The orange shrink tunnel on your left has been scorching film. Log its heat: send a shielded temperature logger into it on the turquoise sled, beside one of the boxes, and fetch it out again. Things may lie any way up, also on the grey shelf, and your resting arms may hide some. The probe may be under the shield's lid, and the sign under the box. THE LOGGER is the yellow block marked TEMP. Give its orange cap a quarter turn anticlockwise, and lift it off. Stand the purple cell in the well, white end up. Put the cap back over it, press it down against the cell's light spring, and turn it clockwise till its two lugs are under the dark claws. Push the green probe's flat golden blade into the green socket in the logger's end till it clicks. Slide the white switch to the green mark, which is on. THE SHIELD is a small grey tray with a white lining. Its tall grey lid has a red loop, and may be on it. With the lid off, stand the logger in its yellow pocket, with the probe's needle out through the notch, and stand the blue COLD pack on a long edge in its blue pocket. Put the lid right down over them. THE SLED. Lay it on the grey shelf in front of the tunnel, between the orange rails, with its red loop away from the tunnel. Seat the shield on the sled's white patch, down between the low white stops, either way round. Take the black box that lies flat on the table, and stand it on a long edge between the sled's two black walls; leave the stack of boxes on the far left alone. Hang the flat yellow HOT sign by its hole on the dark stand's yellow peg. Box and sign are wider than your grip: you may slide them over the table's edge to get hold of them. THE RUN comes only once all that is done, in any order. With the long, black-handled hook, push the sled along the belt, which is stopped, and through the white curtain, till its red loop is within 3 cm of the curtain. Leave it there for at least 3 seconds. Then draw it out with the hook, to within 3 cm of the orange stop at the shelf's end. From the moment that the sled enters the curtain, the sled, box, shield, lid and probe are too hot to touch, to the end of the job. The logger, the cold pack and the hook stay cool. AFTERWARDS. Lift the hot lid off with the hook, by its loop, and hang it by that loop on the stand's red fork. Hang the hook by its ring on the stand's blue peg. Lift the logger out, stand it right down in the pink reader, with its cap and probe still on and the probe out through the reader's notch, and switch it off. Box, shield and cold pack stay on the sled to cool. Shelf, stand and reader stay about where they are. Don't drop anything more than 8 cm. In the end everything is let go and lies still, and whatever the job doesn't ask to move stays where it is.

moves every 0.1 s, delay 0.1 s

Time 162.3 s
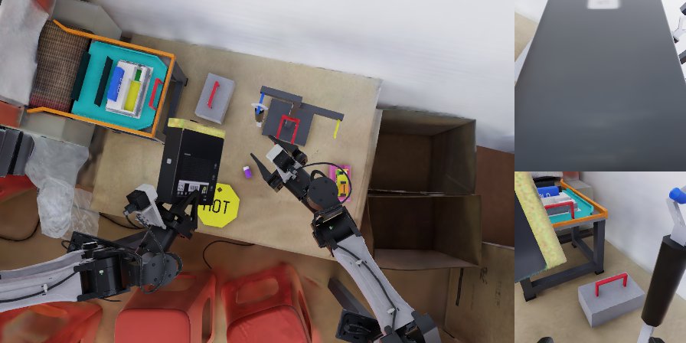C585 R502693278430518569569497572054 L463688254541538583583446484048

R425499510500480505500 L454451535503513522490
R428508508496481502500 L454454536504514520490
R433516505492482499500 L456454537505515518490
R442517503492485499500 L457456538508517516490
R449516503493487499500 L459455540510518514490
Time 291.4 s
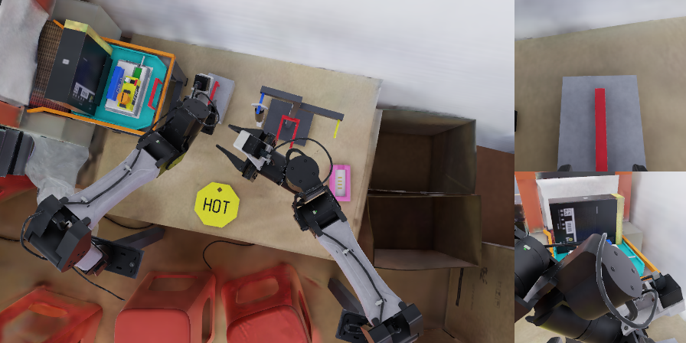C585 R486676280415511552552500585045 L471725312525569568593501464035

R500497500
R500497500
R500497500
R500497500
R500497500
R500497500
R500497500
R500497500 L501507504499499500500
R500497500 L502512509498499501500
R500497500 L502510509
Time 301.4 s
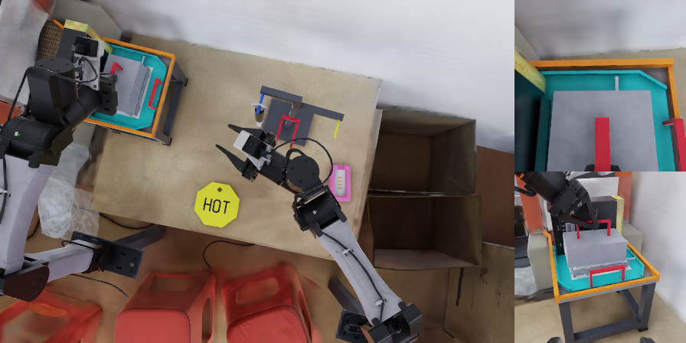C585 R485675280415511552552500585045 L424685314518574565596501473008

L501495504504499500493
L501495504503499500493
L500495504503499500493
L500495504503499500493
L500495504503499500493
L500495504503499500493
L500495504503499499493
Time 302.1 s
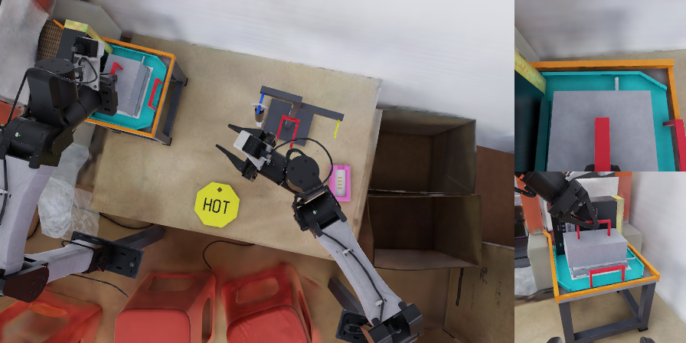C585 R485675280415511552552500585045 L424685315518574565596501473008

L500496503
L500497502
L499497501
L499498500
L499498500
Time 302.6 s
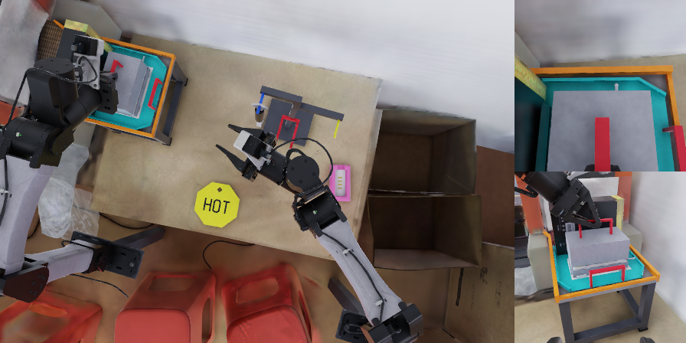C585 R485675280415511552552500585045 L425684316519572567596501473008

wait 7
L500501501
L501502502501500500493
L501504502
L501506501
L501507500
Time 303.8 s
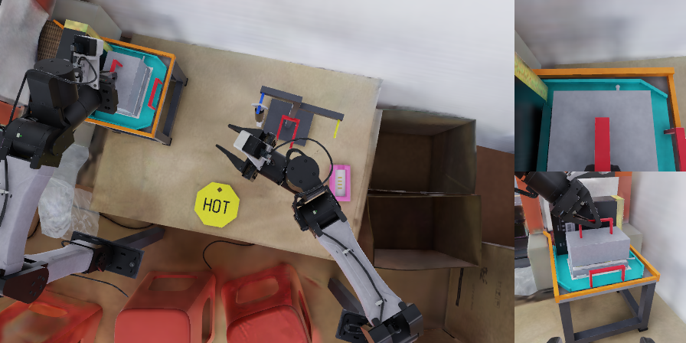C585 R485675280415511552552500585045 L424685316518572567596501473008

L501506499500500500493
L501503500
L501502500
L502502500
L501502500
L501501500
hold
L501501500
L501501500
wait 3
L501501500500501500527
L501501500499501500527
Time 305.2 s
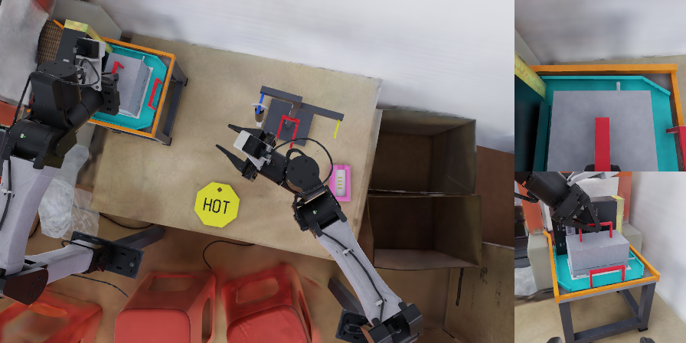C585 R485675280415511552552500585045 L424686316518571568596501474010

L501501500499501500521
L500502499
L500502499
L500502499
L500502499
hold
L498494492501500500500
L496487485503500499500
L494480478505500499500
L493476474506500498500
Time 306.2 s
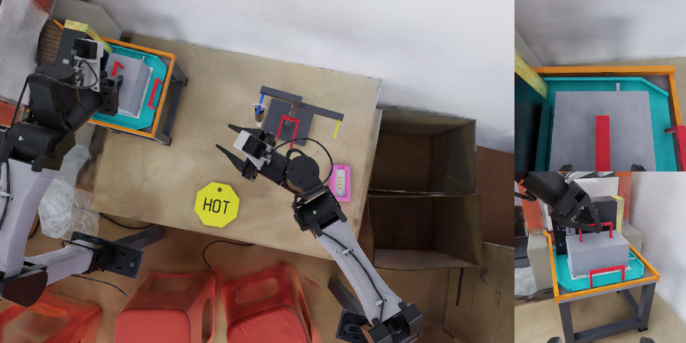C585 R485675280415511552552500585045 L424684314518570569596501474034

L496484481504500499500
L498496489
L500508495
L501512497496501501500
L501511497497501501500
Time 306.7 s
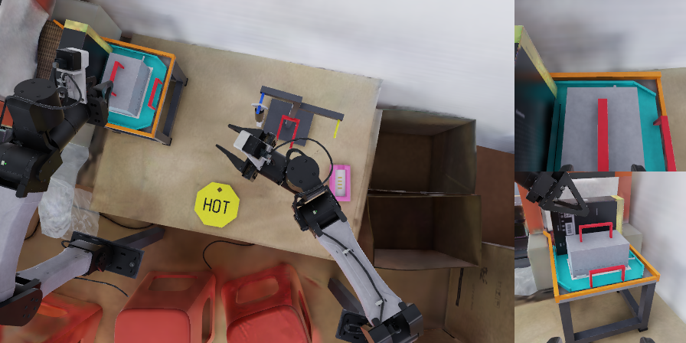C585 R485675280415511552552500585045 L423677309520564574596501474034

L501510497497501501500
L500509498
L500505498
L500504499
L500503499
